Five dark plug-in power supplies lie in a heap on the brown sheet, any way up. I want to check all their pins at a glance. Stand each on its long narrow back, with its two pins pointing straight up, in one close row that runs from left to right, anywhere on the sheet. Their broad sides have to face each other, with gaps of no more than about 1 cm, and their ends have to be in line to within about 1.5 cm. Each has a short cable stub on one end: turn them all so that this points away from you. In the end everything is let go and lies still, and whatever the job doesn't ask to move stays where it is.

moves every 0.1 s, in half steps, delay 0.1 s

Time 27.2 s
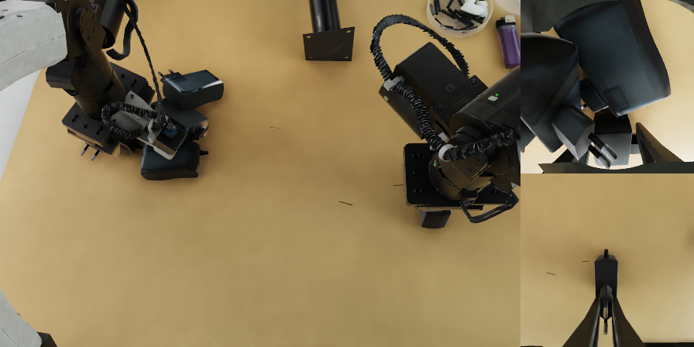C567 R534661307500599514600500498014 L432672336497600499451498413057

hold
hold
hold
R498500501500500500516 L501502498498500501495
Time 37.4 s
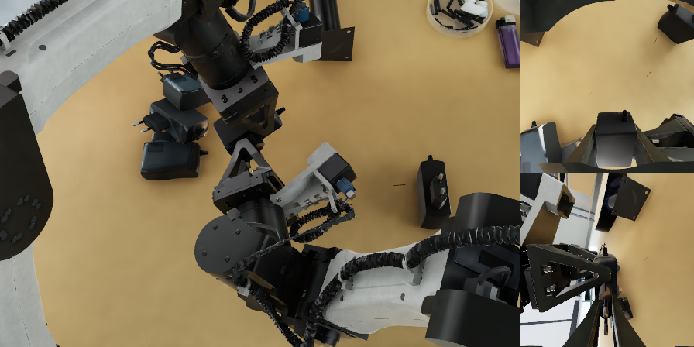C567 R477653322481521596531594486014 L482655330529594484542473413043

R502500499502502499487
L499500498500500500520
L499500498500500500520
L501500498499500498513
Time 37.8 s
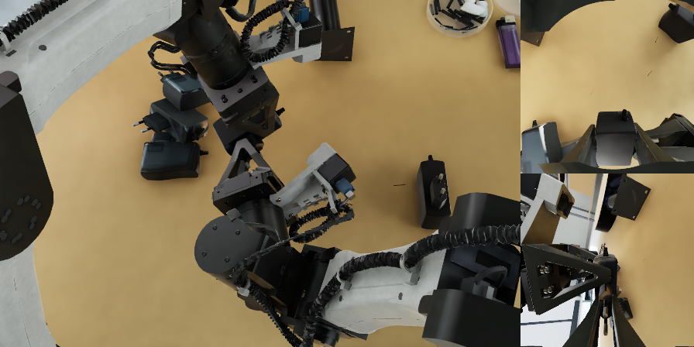C567 R477654322481521596532594485014 L482655330529595485542473413061

R502490499
R502488499
R502488499 L498504499
R500488500 L494490502501496498500
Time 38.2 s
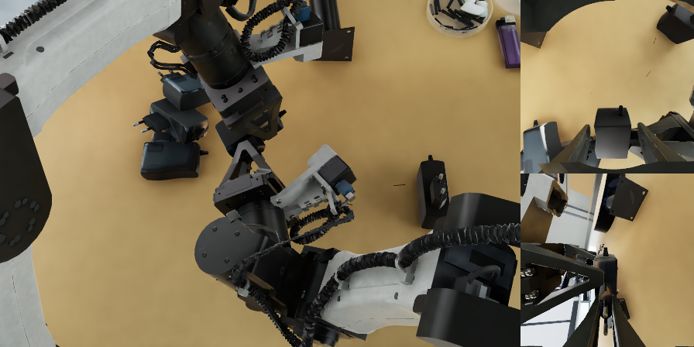C567 R477655322482521596532594485014 L482654330529595485541474413061

R500488500 L489474505505496496500
R500494500 L486454508511494493500
R501500498 L482440511514492490500
R511502495495498495490 L478454512510484499532
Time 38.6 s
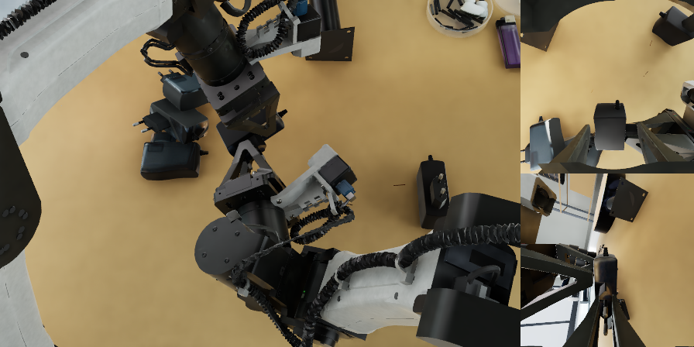C567 R477655322483521596532594486014 L481648330532594490541477412061

R519502493490496488490 L482472511502478508532
R532502487481492476490 L483492513497466519516
R541494483475488470490 L482496517495456528500
R545490481470484467490 L482498526498448532500
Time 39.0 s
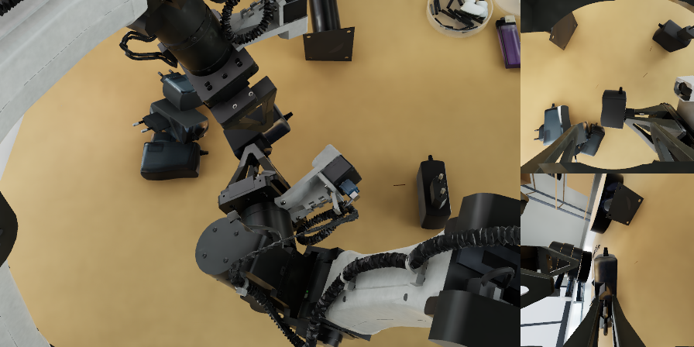C567 R480655321483527595542589482014 L479643331529596496552481417093

R547498483465484464490 L483506528496446532500
R553512481462482461490 L480520526495444535500
R554520477461480457490 L477530529496442536500
R553518475462478459490 L477534529497440536500
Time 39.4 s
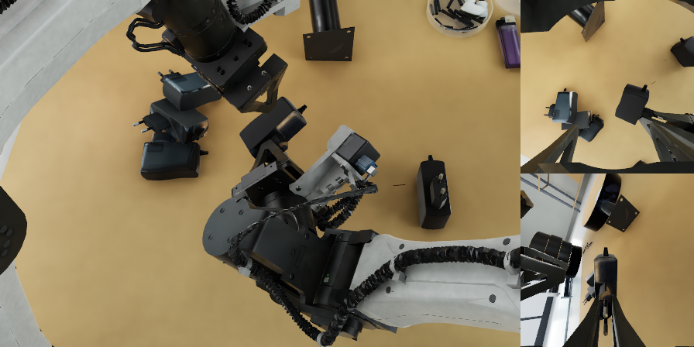C567 R487652320483542589557578474014 L478641335518598503571489431093

R551512474462476459490 L479534529501440535500
R551508474462474461490 L477532529503440534500
R549504474462472461490 L477532529508440535500
R545496475461470465490 L477532531510440535500
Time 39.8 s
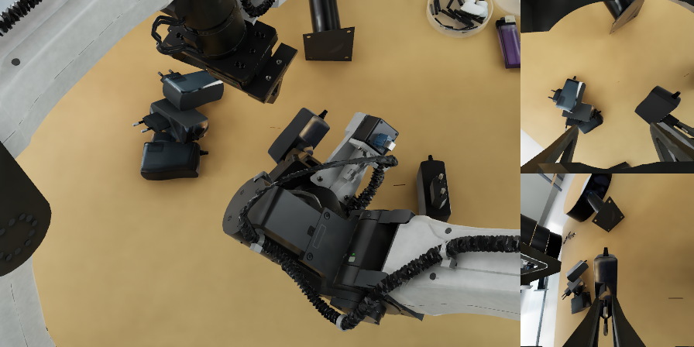C567 R495653317485559579574560469014 L477643337504600508587500451093

R543492476462470467490 L477532529511440534500
R543492474462468469490 L477532529513440534500
R544494471462468469490 L475532530515440533500
R545496469462466469490 L474532528517442533500
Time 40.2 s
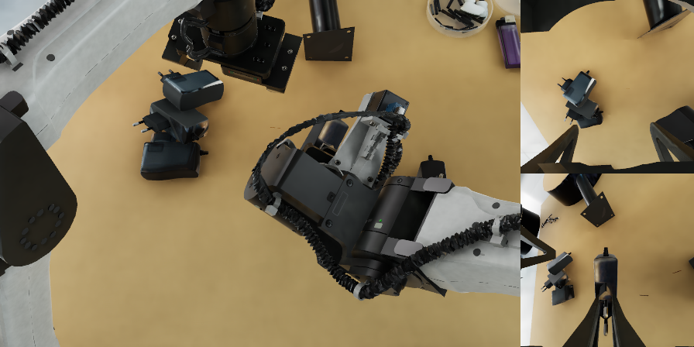C567 R501652315487571569584545470014 L476644340492599512595512472093

R545494467461464471490 L473532528520442534500
R545492467462464475490 L472532526524442533500
R545492467463462477490 L472532526526444532500
R545494467461462480490 L471532524527444532500
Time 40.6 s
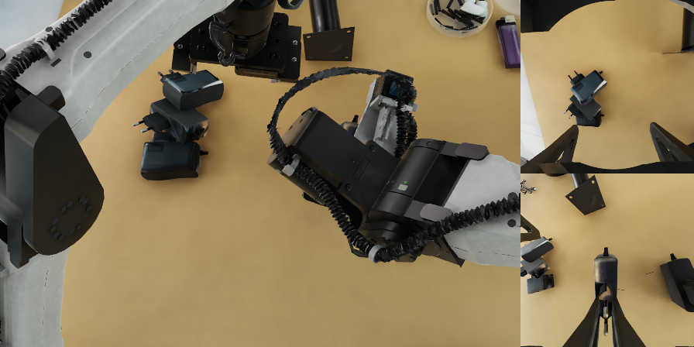C567 R508652313490584553594525478014 L474647343476595517597524501093

R544496465461460480490 L472532526529444531500
R544498465460460482490 L471532524531446531500
R542502464460458484490 L469530523534448532500
R534504466463462487490 L470526519531454529500
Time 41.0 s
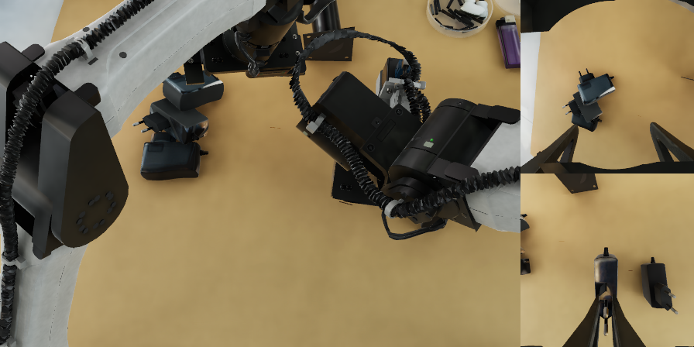C567 R516653311493593537599511492014 L472650345463590522591531528093

R524504468466468491490 L471522516528460527500
R519512472471478493490 L471524516519472524500
R516520475476488496490 L473526514510480522500
R516526477478496496490 L475526513503488520500
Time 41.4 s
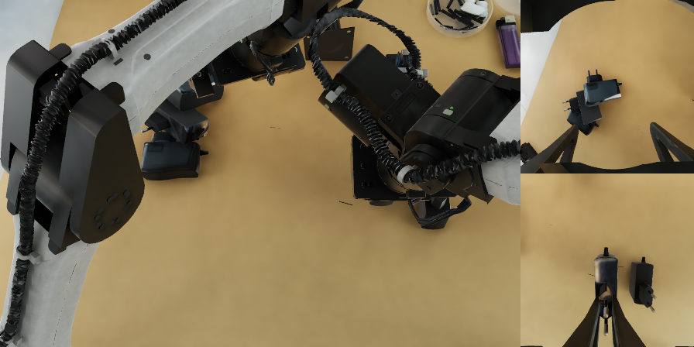C567 R519653310493596528600507503014 L471652346455586524584532544093

R516530477480500495490 L474526511501492520500
R519530478480502495490 L474526511501492518500
R521532478480502495490 L474526509499494519500
R522534475479504493490 L474530509497494519500
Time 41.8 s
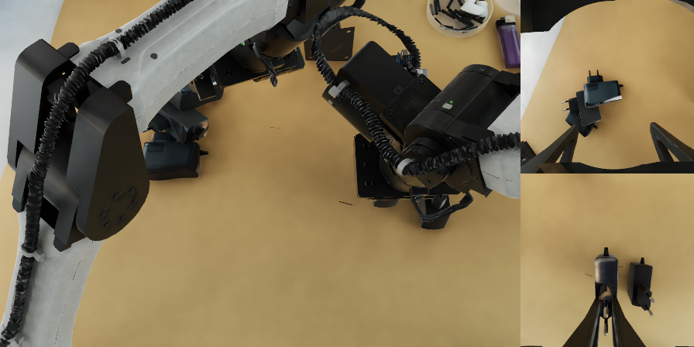C567 R520655311494596526600505503014 L471653347454585524583532546093

R522534473479504493490 L472530510497494519500
R519532472482504495490 L472526512499494519500
R517528472482502495490 L472522512499494519500
R515524473482502497490 L474518511500494516500
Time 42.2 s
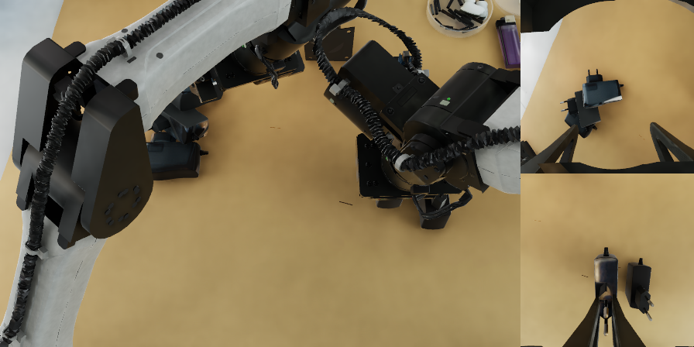C567 R521656311495597524600504502014 L470655346453585523583534545093

R516522475482502497490 L474518511500494516500
R514522475482502497490 L474518509500496516500
R513522473482502497490 L474518509500496516500
R512520476487502497490 L477516508498496515500
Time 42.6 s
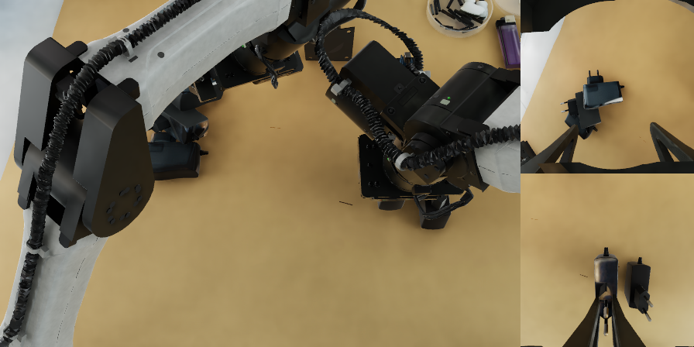C567 R522657310496598522600503502014 L469656347450584523581536546093

R509514481489502499490 L485510504499498511500
R505506488494502500490 L492502502500498506500
L498496499
L499496498
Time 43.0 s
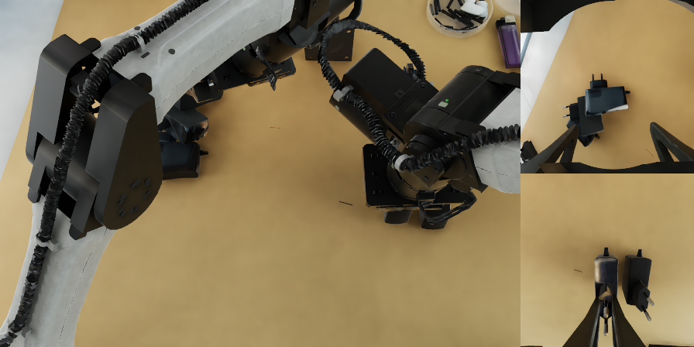C567 R523659307497599517600503502014 L467657348446581521578540547093

hold
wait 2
R509502502 L485516504496498501500
R517504502499504498490 L471528508493494504500
R519504501 L467532509491494505500
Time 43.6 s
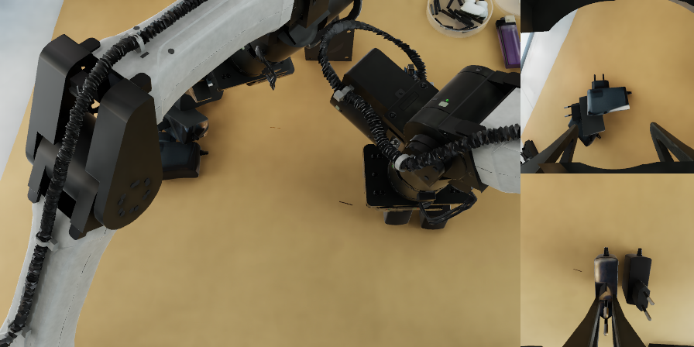C567 R524660307498599516600502501014 L465657348445581521578540548093

R515504500 L467540507489494507500
R510502499499498498490 L474538503489496507500
R508502498 L479534500489498505500
R506500500 L481528499491498505500
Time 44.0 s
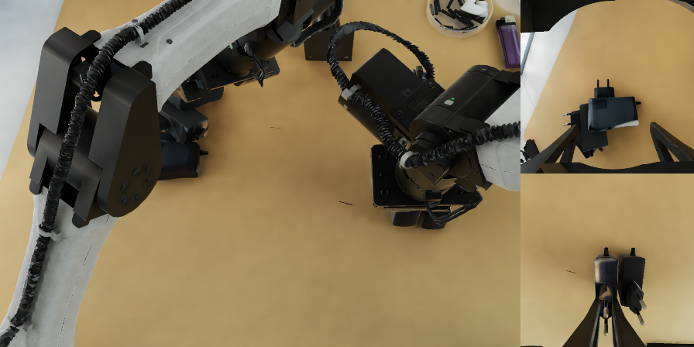C567 R526661307499599515600501499014 L461662350442580515574545550093

R506502500 L483524498493498504500
R504504499499496498490 L485524498493498504500
R502504499 L485526498491500505500
R500504500 L485528498491498505500
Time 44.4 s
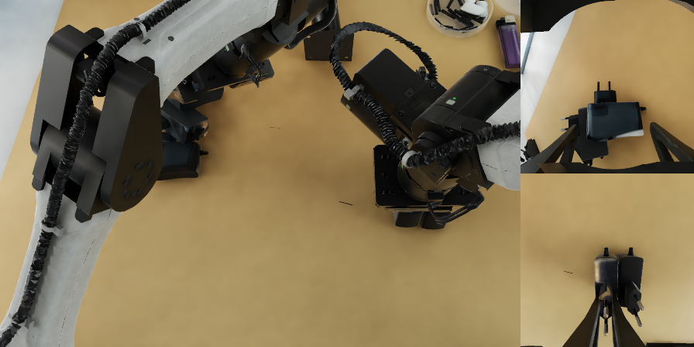C567 R526661307499599515600501498014 L459664350441579512573547550093

R500506500 L485524498493498504500
R500506500 L489516499494500502500
R500504500 L493508498
R501504502 L495506497
